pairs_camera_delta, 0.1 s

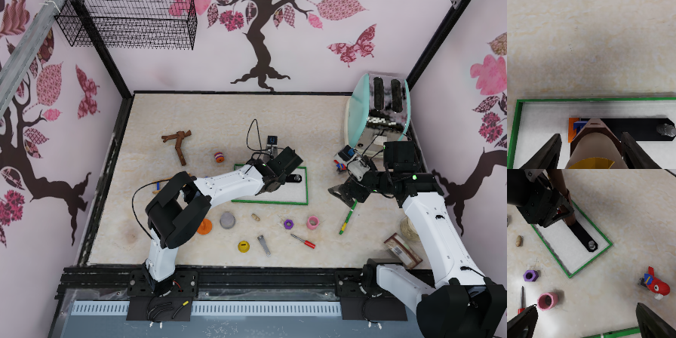R 254 32 830, -51 -1 86, 65 -66 37, 93. L 49 -2 959, 1 -18 98, 100 7 0, 57. Camera 918, 0 -49 -87

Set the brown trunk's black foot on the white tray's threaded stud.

R: position x=+0 y=+0 z=+0 | L: position x=+4 y=-10 z=-10 rotation rx=+2.4 ry=+1.5 rz=-1.3 grip=+1
